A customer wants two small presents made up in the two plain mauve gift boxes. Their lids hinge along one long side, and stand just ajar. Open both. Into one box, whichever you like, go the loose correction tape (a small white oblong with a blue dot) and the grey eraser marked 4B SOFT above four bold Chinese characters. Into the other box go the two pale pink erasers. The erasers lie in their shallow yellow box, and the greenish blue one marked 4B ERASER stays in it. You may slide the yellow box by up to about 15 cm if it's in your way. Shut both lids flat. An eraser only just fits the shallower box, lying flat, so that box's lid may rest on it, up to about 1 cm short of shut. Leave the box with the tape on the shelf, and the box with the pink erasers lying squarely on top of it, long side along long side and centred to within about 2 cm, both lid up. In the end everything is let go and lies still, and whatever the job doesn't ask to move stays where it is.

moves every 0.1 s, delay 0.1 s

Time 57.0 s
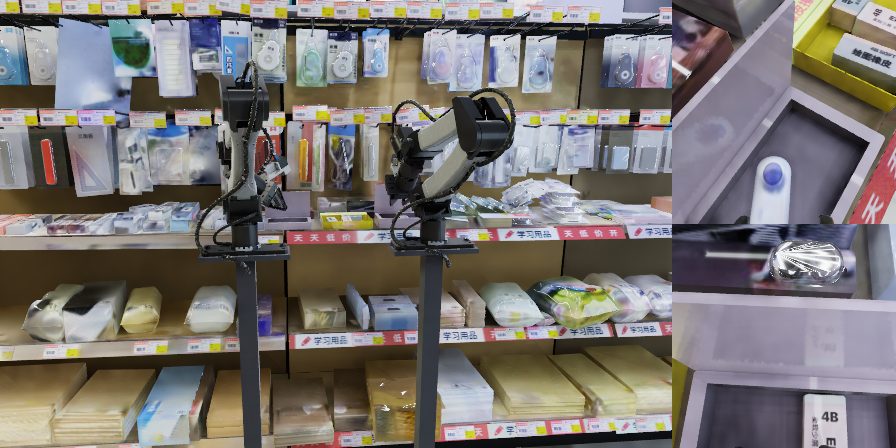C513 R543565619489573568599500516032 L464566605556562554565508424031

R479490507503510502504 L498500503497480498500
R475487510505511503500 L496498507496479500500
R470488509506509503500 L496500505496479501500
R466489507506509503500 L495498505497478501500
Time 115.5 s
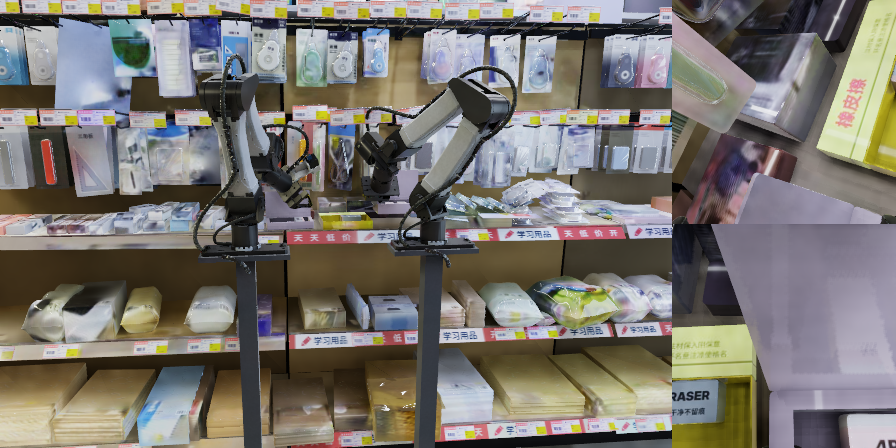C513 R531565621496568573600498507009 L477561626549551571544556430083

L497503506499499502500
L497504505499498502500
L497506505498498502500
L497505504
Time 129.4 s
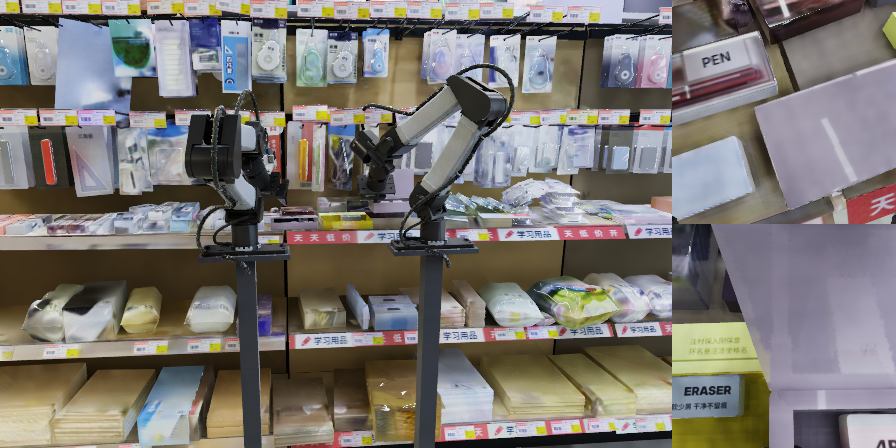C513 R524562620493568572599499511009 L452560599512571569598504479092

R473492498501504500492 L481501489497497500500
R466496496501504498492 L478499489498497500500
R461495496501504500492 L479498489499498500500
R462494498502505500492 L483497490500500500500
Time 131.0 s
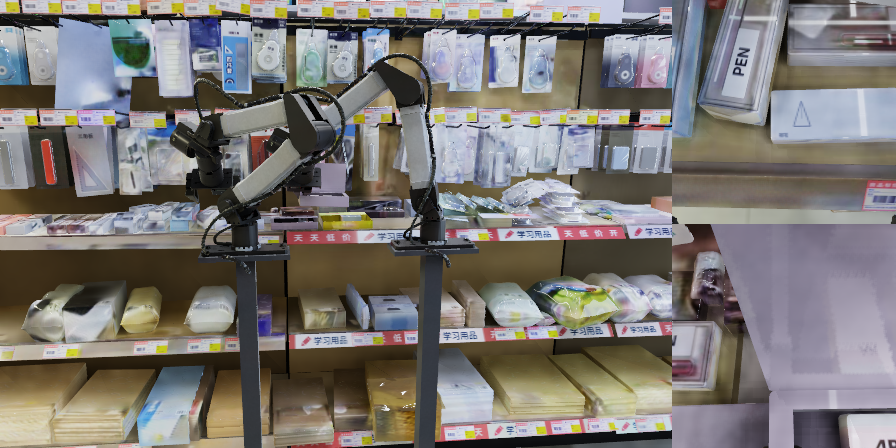C513 R476558616491569572599504509009 L421558587492574567600505506092

R474501497502502494492 L467494489502495499500
R480502497502502494492 L476496493502497499500
R487504497501501494492 L476495495502498500500
R492506498501501493492 L476495496502497500500
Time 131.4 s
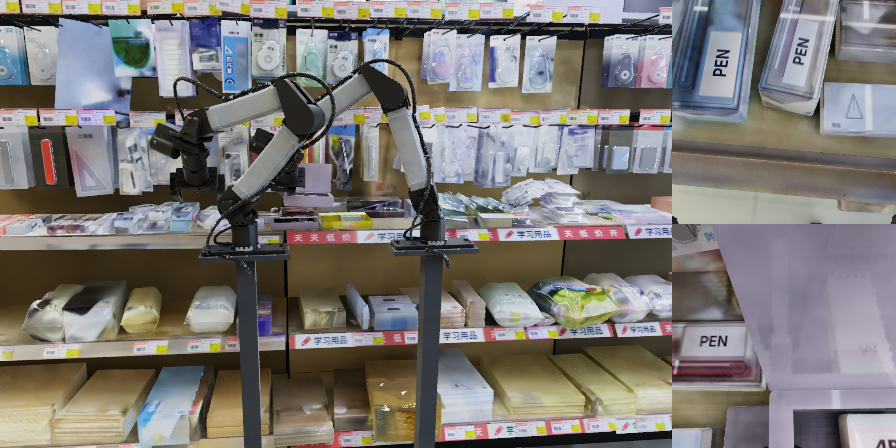C513 R466558615490569572599504509009 L412557583488575566599503514092

R491507499501501493492 L472493494503496501500
R492507498501500493492 L475494495503496501500
R496506497501500493492 L482496497503497500500
R498506498501500493492 L487497499503498500500
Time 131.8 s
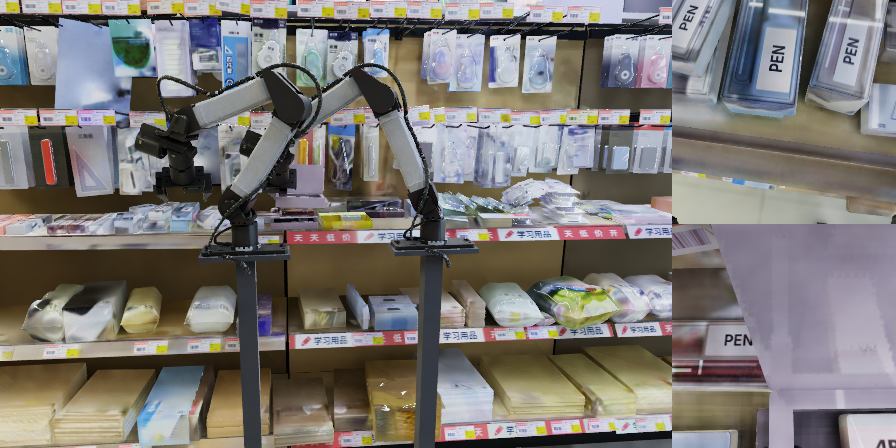C513 R460559615491569572600503509009 L403556580484575565598503521092

R498506498501500493492 L488496500503499500500
R498507498500500493492 L490497500502499499500
R500507497500500493492 L491497500502499499500
R501507497500500494492 L492498500
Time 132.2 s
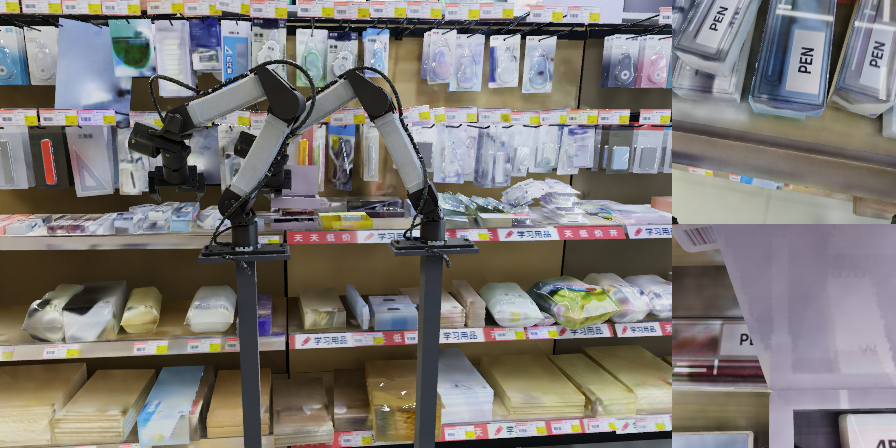C513 R456560615492570571600502510009 L399555579482574565597504523092

R501507497500499494492 L492499499502498499500
R500508496500499494492 L493499499502498498500
R501507496500499494492 L495499500502499499500
R503507496500499494492 L497499501
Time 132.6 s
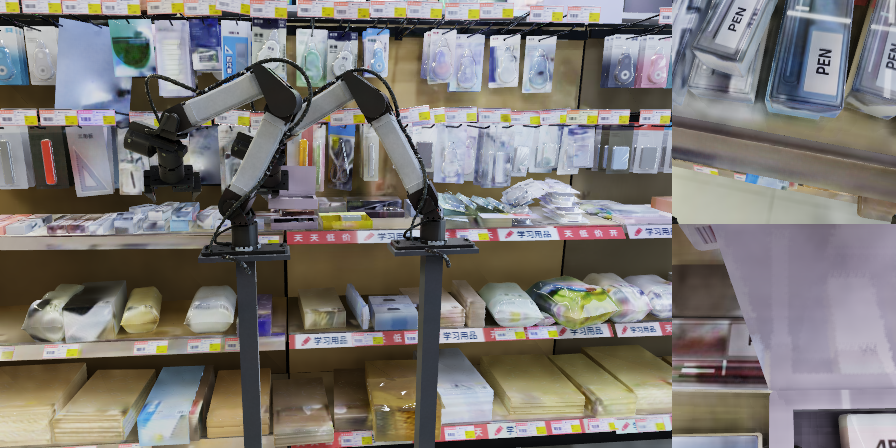C513 R454560615491570571599502510009 L396555578480574564597505525092

R505506497500499494492
R506506497500500494492 L501500502502500498500
R506506497500500494492 L501500502502500498500
R506506497500500494492 L501500502502500498500
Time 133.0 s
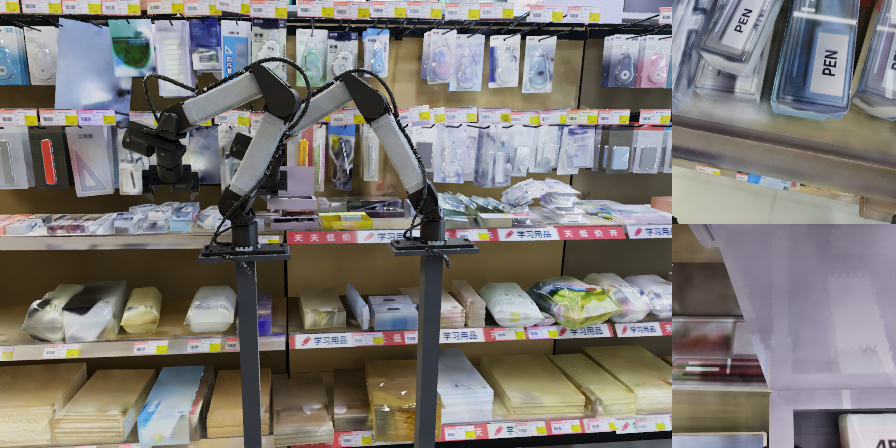C513 R454561615491570571599502510009 L396555578480574564597505525092

R506506497500500494492 L501500502
R506505497500500494492 L501500502
R506504498500500495492
R506503499500500496492 L501500502
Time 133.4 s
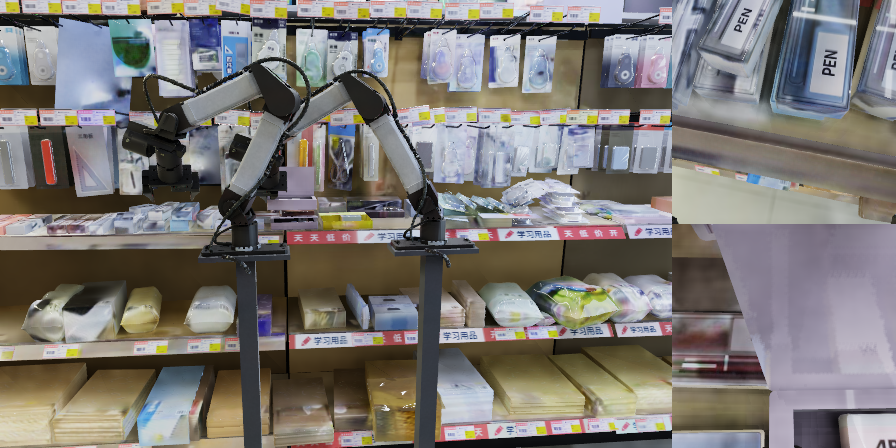C513 R454561615493570571599500510009 L396555578480574564597504525092

R505503499500500497492
R505503499500500497492
R505503499500500497492
R505503499500500497492
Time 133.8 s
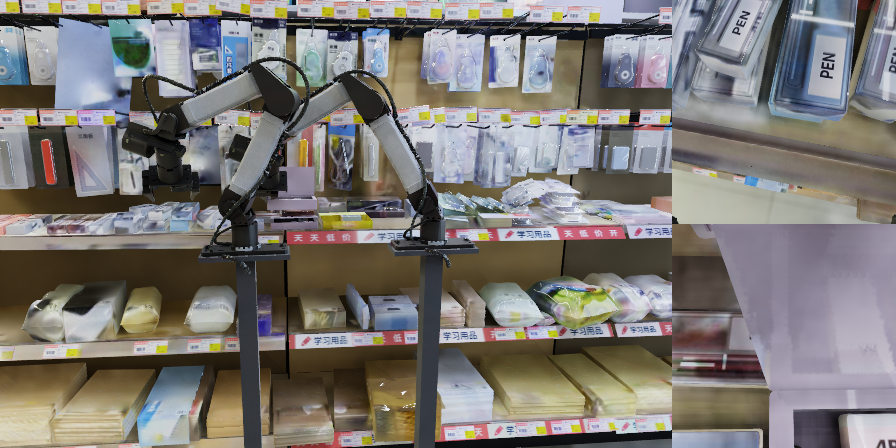C513 R454561615493570571599500510009 L396555579481573565597504524092

R505502499500500497492
R505503499500500497492
R504502499
R504502499
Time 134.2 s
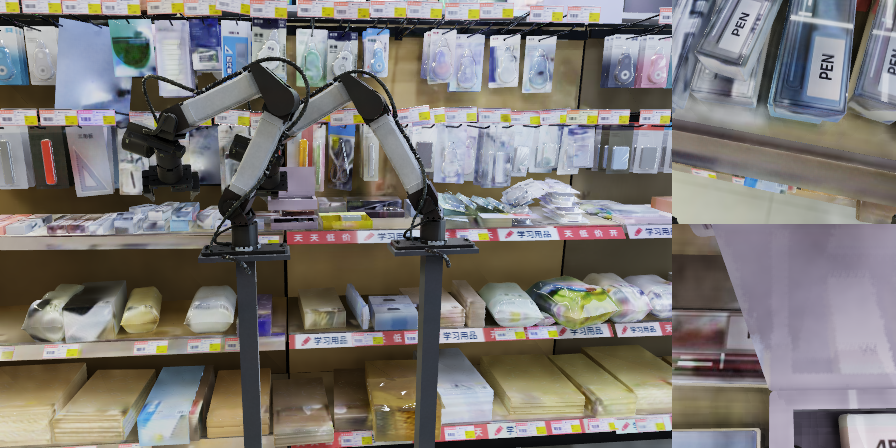C513 R455561615493570571599499510009 L396555579481573566597503524092

R503502499
R503502499
R503502499
R503502499
R503502499
R503502499
R503502499
R503502499
R502502499
R502501500
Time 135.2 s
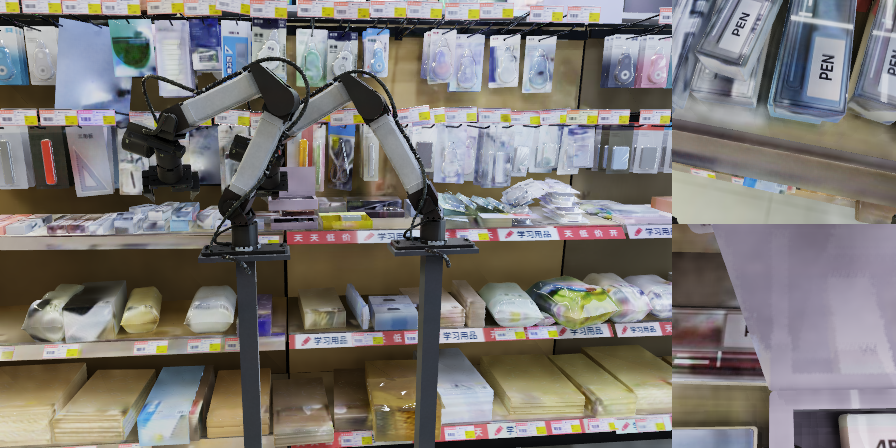C513 R455562614494571571599498510009 L396555579481573566597503525092

R502501500
R502501500
R502501501
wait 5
R502507501
R502512502499500499492
R502516502
R501517503498500499492
R500516502
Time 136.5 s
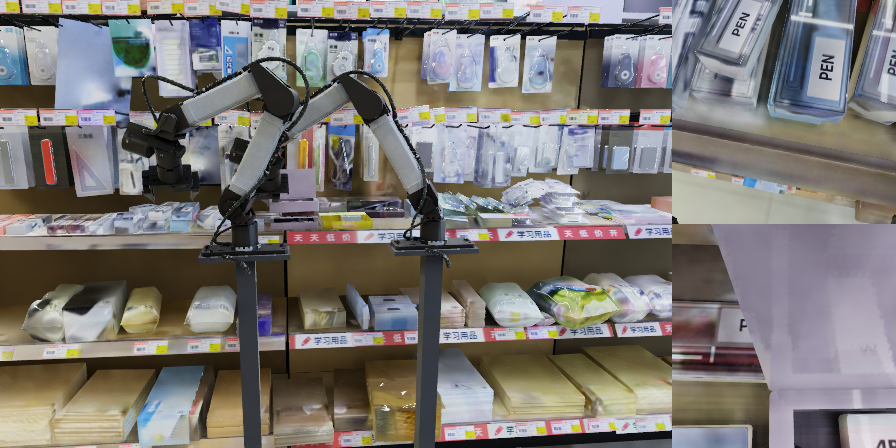C513 R456564614495571570599497511009 L396555579481573566597503525092

R499514502
R499513501497499500492
R499514501497499500492
R500513501496499500492
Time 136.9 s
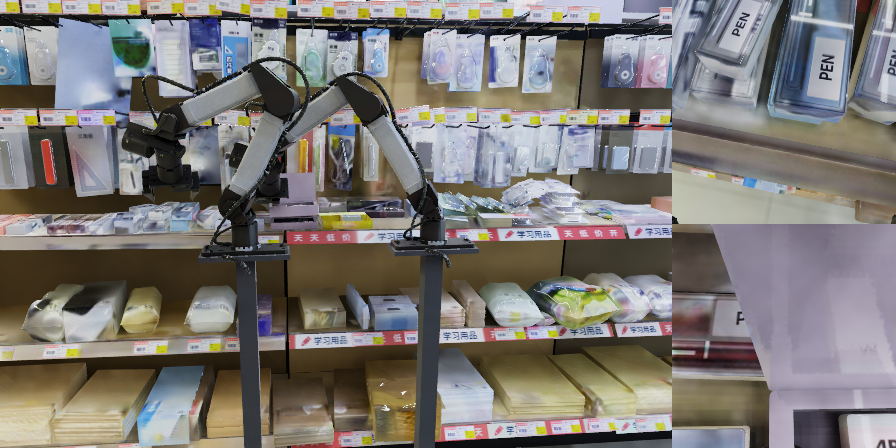C513 R455567614495571570599497511009 L396555579481573566597503525092

R500512501496499500492
R500510501497499500492
R500508500
R500508500497499499492
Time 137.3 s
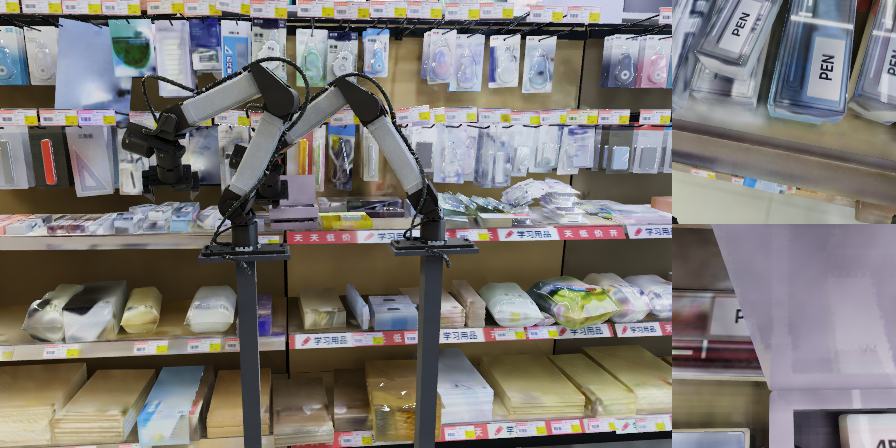C513 R455568614495571570599497510009 L396555579481573566597503525092

R500508500497499499492
R500507500497499499492
R500507500497499500492
R500506500
R500507500
R500506500
R500507500
R500506500
R500507500
R501506500
R501507500
R501507500497499499516
R500506500497499499516
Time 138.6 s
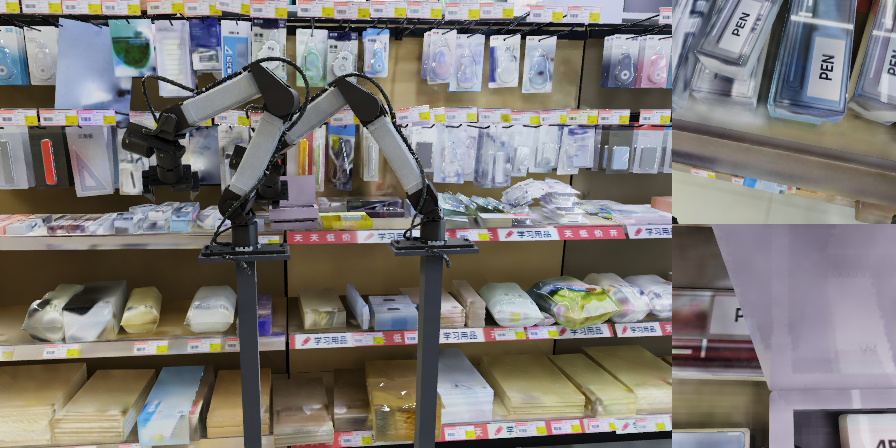C513 R455568614495571570599497510010 L396555579481573566597503525092

R500506500497499499513
R501506500
R500506500
R500506500
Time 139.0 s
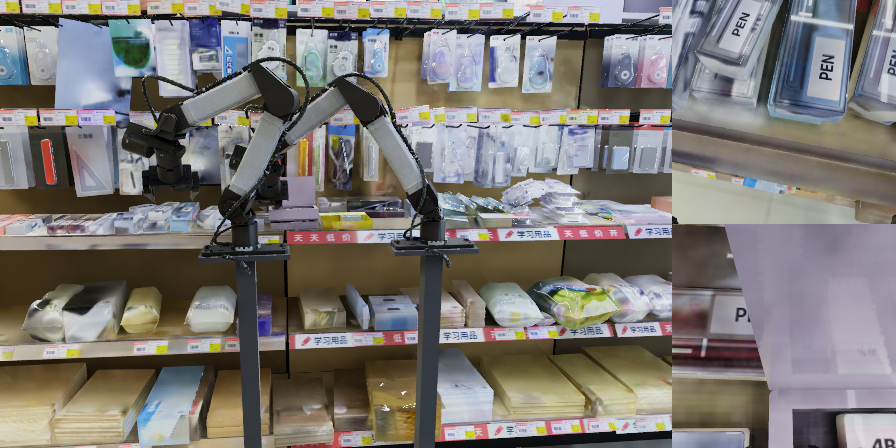C513 R455568614495571570599497511023 L396555579481573566597503525092

R501494496
R501482493
R500477492
R500474493498500502500
R500472494501494505500
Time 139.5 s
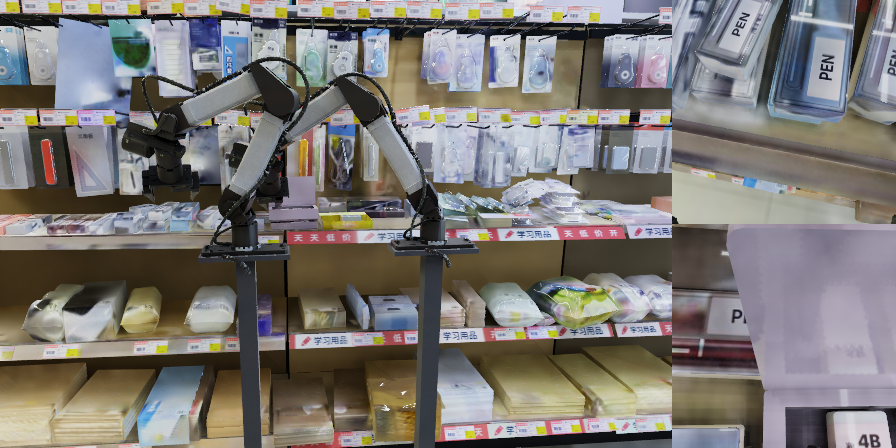C513 R456566614497572569599494511023 L396555579481573566597503525092

R500467495504487508500
R510469496506481510511
R516473497508477512511
R520479497508475514522
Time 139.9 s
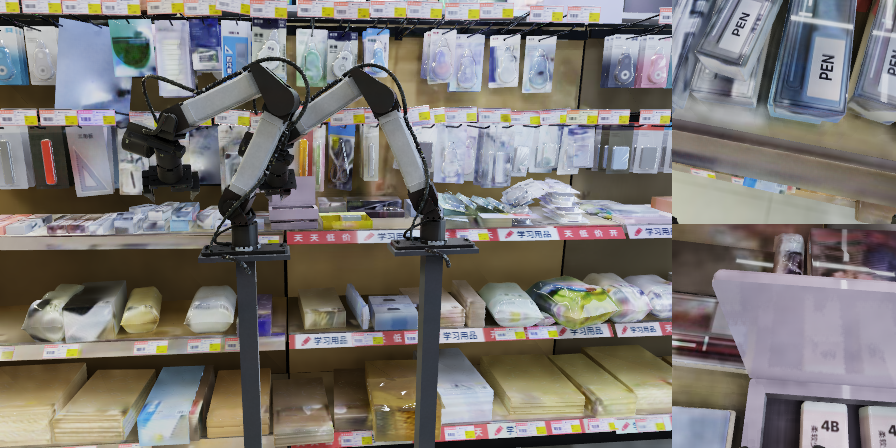C513 R463559612486568572597495524033 L396555579481573566597503525092

R519481497508473515516
R515481499508472517517
R511480498508471518509
R507480499509470519513
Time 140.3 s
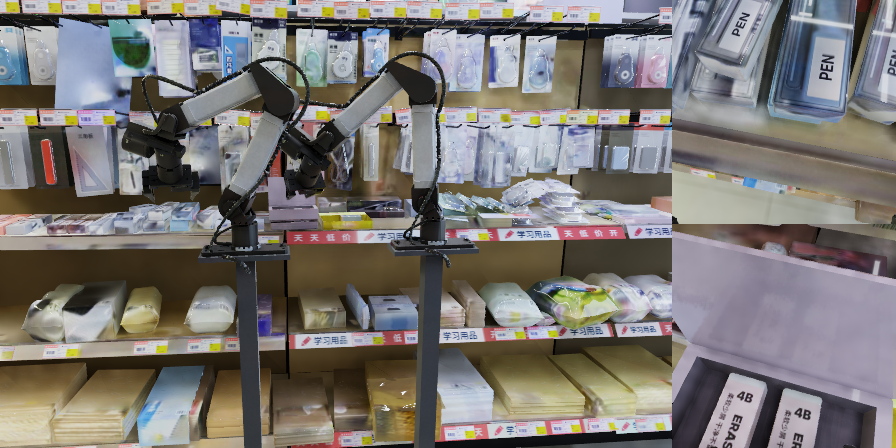C513 R477558612466561572590498543057 L396555579481573566597503525092

R505481500510469519508
R504481504512469519513
R502480505513468519509
R492478500511473517506
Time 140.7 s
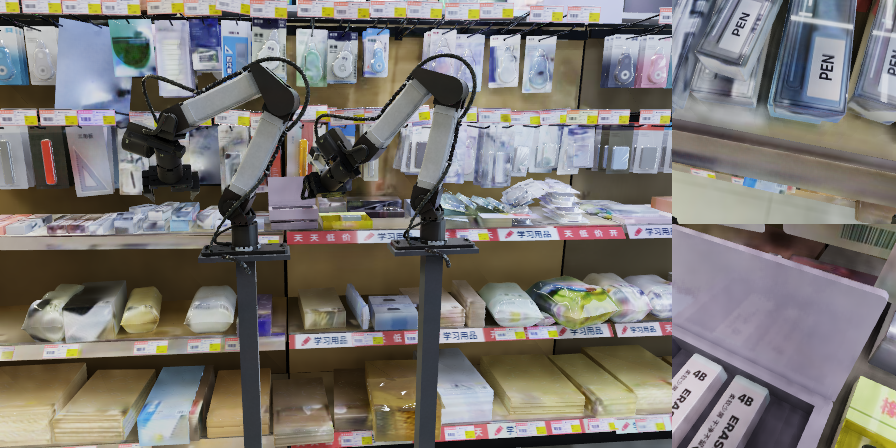C513 R488559616448552568580502560072 L396555579481573566597503525092

R489476499512473517509
R488474498512473517509
R493478499512475516505
R493479498513473516500
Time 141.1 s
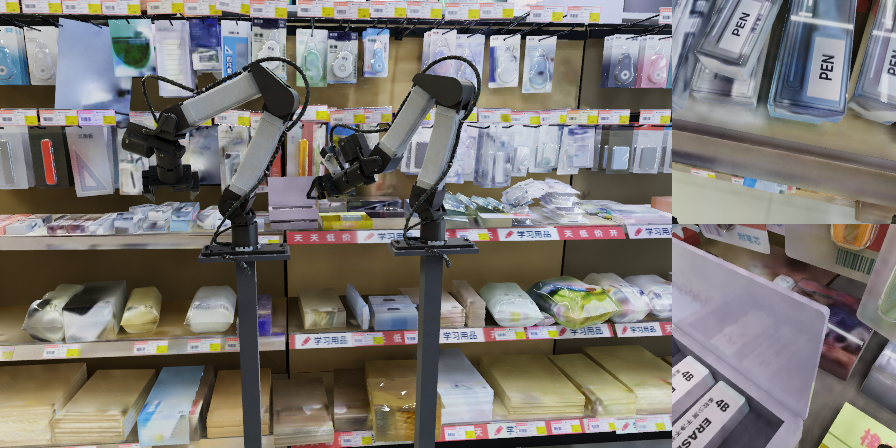C513 R491558619436543564571504570081 L396555579481573566597503525092

R489478493515470516500
R488479489513473514500
R484476488512477512500
R480474487510481511500
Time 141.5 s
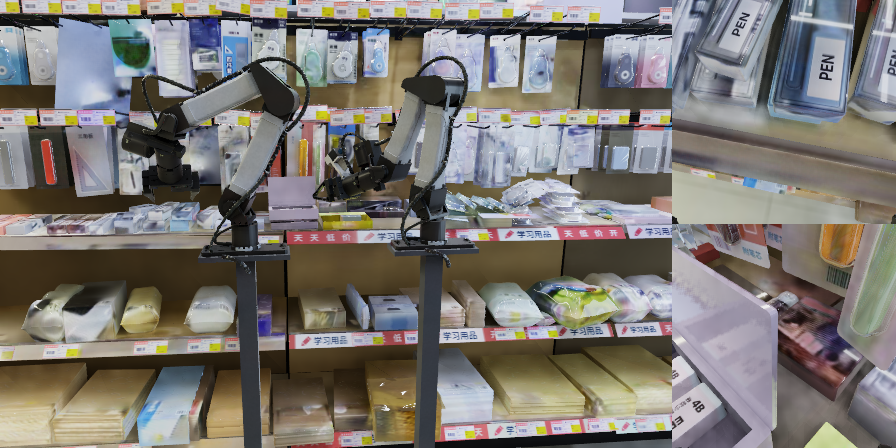C513 R493558623424533556561503579081 L396555579481573566597503525092

R480478489509483510500
R481480493507485509500
R482479496507486509500
R485477496507488508500
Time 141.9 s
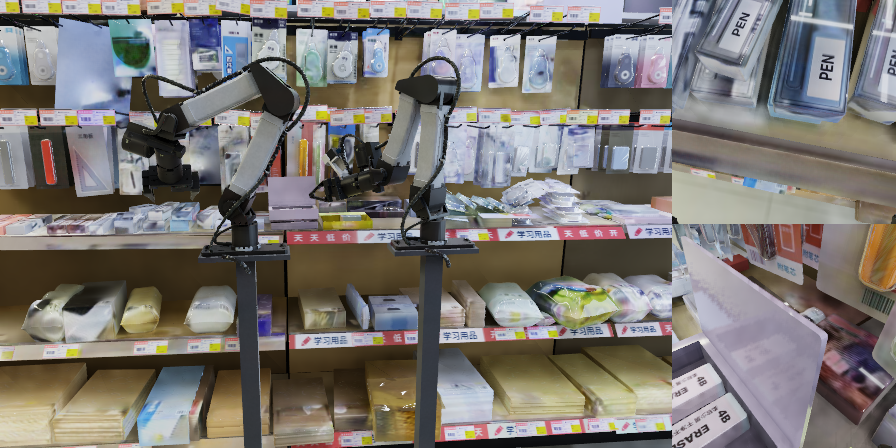C513 R489557622418528550552502585081 L396555579481573566597503525092

R488479495506490508500
R491482493505491507500
R492483493505492506500
R492484493504492506500
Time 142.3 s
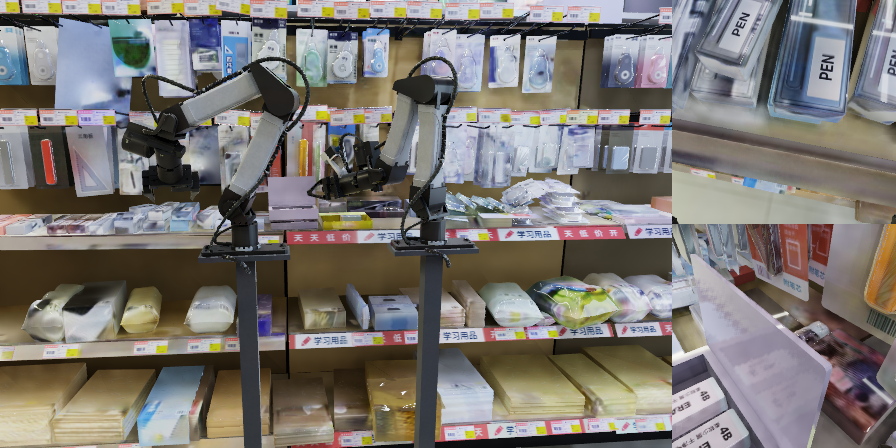C513 R488555622416526549550501586081 L396555579481573566597503525092

R492485493504492506500
R492485493504492506500
R492485493504492506500
R493486493503492505500
R493486493503492505500
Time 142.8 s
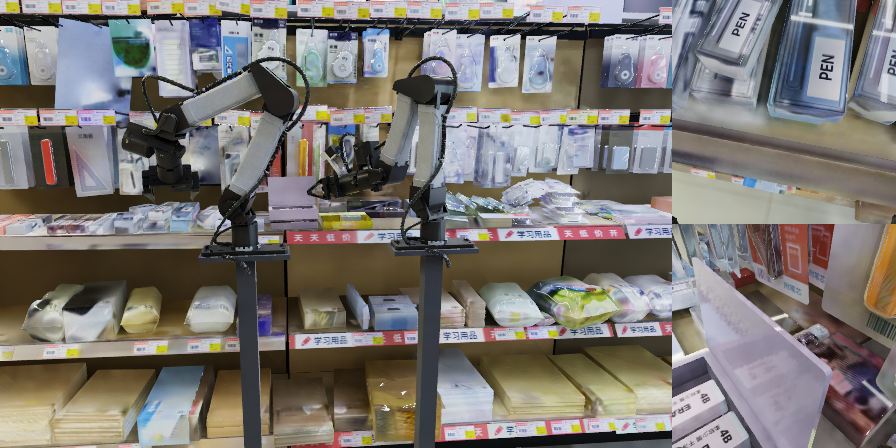C513 R488555622416525548550500587081 L396555579481573566597503525092

R493486493503492505500
R493487493503492505500
R493487493503492505500
R493486493503493505500
R493486493503493505500
R493486494503493505500
R493486494503493505500
R493486494503493505500
R487486495503492505500
R482486497503492505500
R477487499503493505500
R476490498502493504500
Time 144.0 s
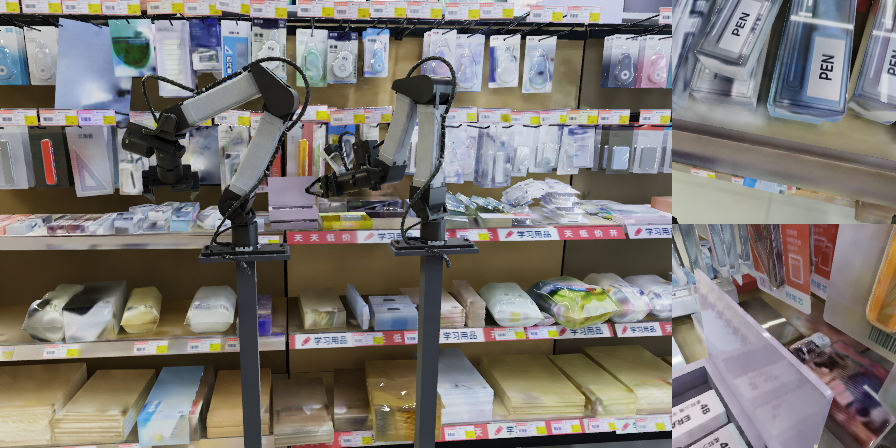C513 R486554623415524548549500587081 L396555579481573566597503525092

R476491497502494504500
R477490499502495504500
R484491499502496504500
R490492498501496504500
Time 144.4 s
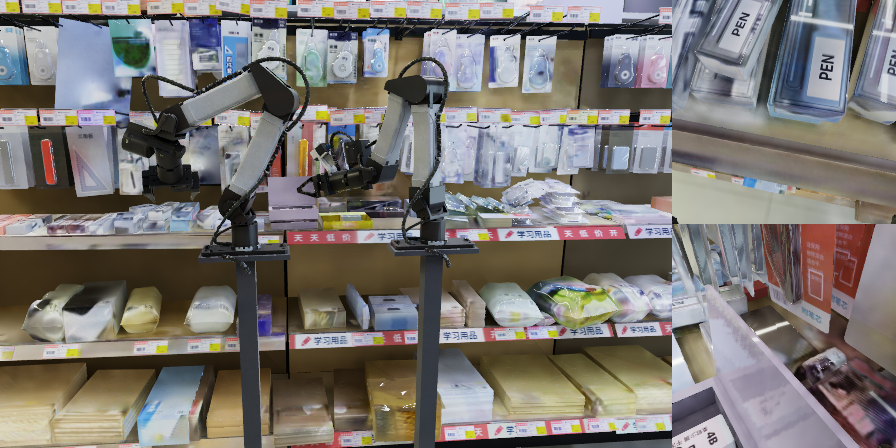C513 R479553624414523545546499589081 L396555579481573566597503525092

R496492487501497503500
R497491477501496503500
R499492468499496501500
R503493465498497499500
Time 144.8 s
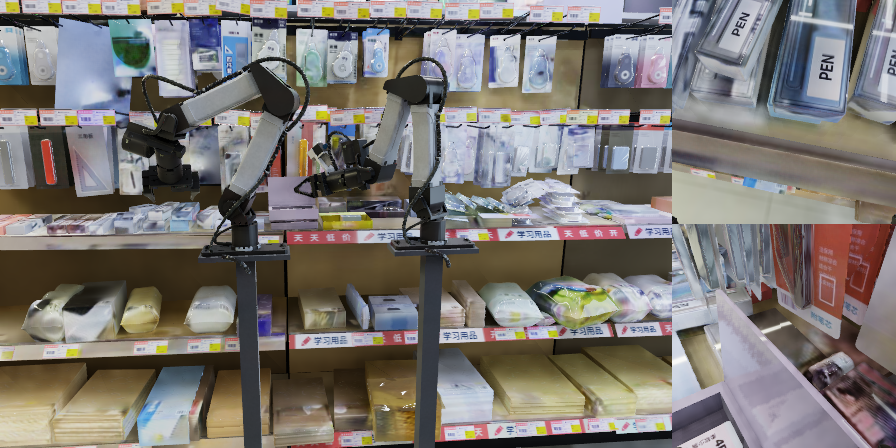C513 R478553621413523544545499589081 L396555579481573566597503525092

R504498466495498496500
R505505466492499493500
R505516467489499490500
R506525468486500487500
